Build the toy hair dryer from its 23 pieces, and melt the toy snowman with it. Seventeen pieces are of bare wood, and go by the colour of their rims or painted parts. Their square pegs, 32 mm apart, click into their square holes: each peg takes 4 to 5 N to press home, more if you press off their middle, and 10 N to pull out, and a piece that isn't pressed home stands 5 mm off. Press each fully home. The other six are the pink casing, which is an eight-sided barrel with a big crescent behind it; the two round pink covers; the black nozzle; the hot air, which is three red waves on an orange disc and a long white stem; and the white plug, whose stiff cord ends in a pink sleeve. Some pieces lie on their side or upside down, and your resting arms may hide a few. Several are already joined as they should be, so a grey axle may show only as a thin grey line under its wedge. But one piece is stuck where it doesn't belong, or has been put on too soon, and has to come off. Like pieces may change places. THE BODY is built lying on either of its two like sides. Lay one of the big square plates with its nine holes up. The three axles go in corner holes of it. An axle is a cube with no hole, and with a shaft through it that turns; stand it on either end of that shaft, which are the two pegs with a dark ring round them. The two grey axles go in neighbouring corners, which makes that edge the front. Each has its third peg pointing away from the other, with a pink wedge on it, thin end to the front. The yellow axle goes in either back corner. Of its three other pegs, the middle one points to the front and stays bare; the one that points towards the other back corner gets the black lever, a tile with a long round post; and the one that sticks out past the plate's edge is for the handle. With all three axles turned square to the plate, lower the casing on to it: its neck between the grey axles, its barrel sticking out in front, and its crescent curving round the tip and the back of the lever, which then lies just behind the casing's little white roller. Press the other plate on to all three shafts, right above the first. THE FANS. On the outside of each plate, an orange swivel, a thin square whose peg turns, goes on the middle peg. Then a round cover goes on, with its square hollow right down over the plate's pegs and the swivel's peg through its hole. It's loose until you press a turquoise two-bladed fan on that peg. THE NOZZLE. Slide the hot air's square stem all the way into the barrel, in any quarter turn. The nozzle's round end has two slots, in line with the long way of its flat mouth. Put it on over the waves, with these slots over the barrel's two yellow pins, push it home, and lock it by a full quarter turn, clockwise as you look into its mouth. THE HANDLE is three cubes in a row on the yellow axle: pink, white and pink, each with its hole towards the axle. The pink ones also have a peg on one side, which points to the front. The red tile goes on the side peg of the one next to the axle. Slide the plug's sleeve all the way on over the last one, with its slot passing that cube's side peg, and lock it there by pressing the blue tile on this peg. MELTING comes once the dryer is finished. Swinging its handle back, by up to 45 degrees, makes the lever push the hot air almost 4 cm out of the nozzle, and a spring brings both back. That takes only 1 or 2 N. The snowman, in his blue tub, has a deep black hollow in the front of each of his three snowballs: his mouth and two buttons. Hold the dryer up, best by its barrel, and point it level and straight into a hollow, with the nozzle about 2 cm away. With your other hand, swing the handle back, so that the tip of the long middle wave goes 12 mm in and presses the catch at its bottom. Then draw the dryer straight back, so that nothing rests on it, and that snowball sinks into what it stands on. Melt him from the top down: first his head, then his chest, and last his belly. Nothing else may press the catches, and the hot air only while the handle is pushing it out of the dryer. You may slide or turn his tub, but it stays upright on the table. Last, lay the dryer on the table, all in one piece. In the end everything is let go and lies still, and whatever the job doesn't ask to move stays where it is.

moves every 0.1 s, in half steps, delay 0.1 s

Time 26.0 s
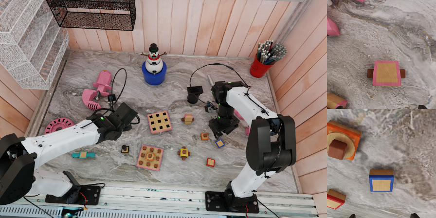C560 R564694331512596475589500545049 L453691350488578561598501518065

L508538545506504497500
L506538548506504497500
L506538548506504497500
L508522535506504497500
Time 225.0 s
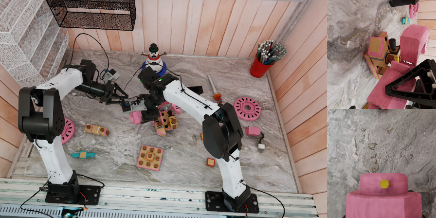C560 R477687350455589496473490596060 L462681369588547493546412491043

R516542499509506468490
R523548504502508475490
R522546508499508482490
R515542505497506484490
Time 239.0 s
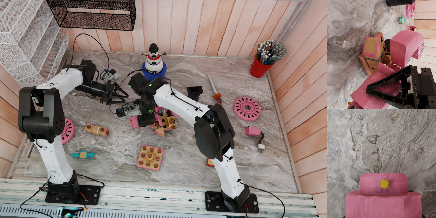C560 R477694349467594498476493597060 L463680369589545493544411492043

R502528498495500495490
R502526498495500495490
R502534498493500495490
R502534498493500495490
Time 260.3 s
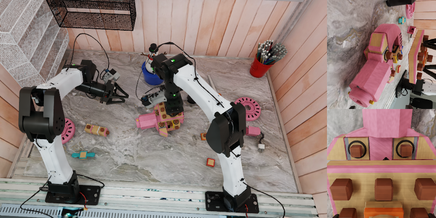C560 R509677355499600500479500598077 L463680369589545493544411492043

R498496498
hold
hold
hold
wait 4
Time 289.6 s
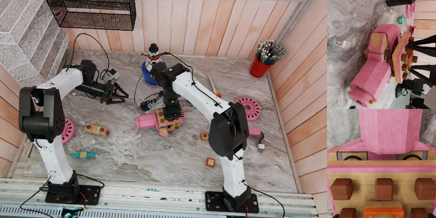C560 R508685354497600502479498598077 L463680369589545493544411492043

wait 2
R500496500
R500508500498500498490
R500520498495500497490
R500530498493500495490
R500540498491500493490
R502536498491500495490
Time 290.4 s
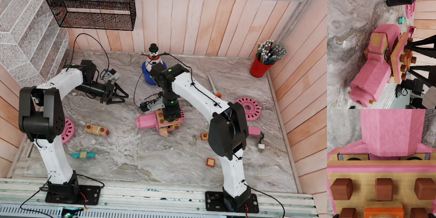C560 R507686354497600501480499598077 L463680369589545493544411492043

R502530498493500495490
R502524498493500497490
R502516500495500497490
R500516500
R500516500
R502518500
R502518500
R500518500
R500516500
R502518500
R500516500
R500518500
R502518500
R502516500
R500516500
R500518500
R500488500503500504490
R500456500510500508490
R500452500512500508490
R500450502512500508490
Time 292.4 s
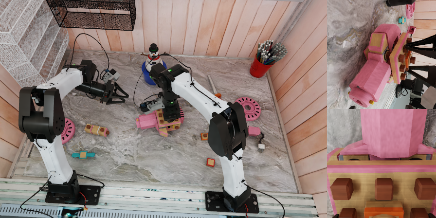C560 R507685353496600502480498598077 L463680369589545493544411492043

R500480502505500503490
R500514502498500498490
R500518502
R500518502
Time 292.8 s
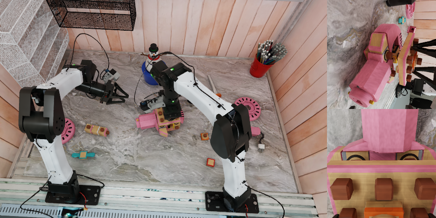C560 R507683353495600504480495598077 L463680369589545493544411492043

R500516502
R500514502
R500514502
R500514502
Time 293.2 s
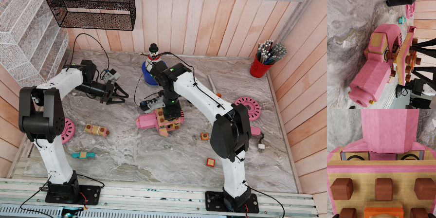C560 R507683354495600503480496598077 L463680369589545493544411492043

R500512502
R500506502
R502502500
hold
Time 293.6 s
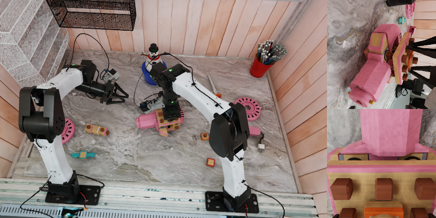C560 R507685354496600502480497598077 L463680369589545493544411492043

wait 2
R500496502
R500496500
R503498508
R504502513504500499490
R504500511
R504500510
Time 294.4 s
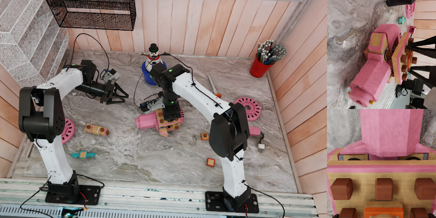C560 R507685354496600502480497598077 L463680369589545493544411492043

R505500505
R507500503
R507500503
R507498503
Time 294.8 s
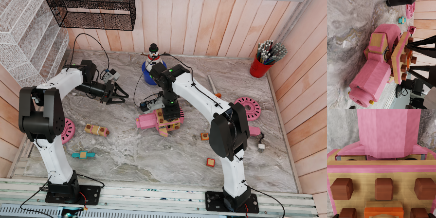C560 R507686354496600502480497598077 L463680369589545493544411492043

R505498503
R505496503
R507496505
R507496505
R507496505
R505496505
R505496505
R505496505
R507496505
R507496505
R505496503
R505500503
R505502505
R507502505
R505502505
R505500503
R504500501500500498490
R504500501
R504500501
R504500501
R504500501
R504500501
R504500501
R502500502
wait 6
R502502502
R503502504
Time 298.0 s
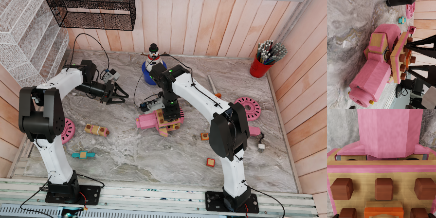C560 R507686354496600503480497598077 L463680369589545493544411492043

R501502504
hold
R500498502
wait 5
R500506502
R500516502498500498490
R500522502495500497490
R500530500493500497490
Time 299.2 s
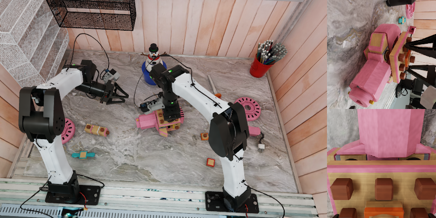C560 R507687354497600502479497598077 L463680369589545493544411492043

R500522500
R500520500
R500512500498500498490
R500504502500500500490
R500506502
R500506502
R500506500
R500506502
R500506502
R500506502
R500506502
R500506502
R500506502
R500506500
R500506500
R500506500
R500506500
R502516498497500496490
R501526496497500494490
R512554488490500488490
R521580482484500480490
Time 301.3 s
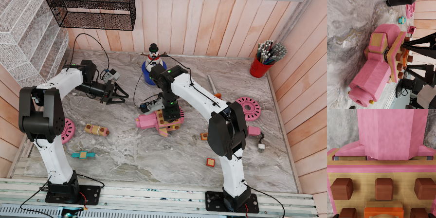C560 R507688354498600501479498598077 L463680369589545493544411492043

R526596477480500477490
R532612472475500474490
R528596475477500475490
R525586477480500479490
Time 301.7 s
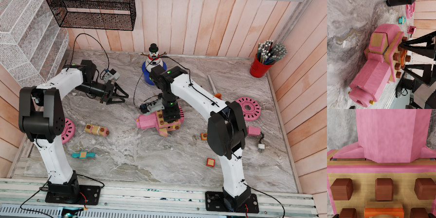C560 R507689354498600500479499598077 L463680369589545493544411492043

R512550488490500488490
R501516494497500496490
R499508494500500498490
R497500496502502500490
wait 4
R500500500500500500490
R502500502
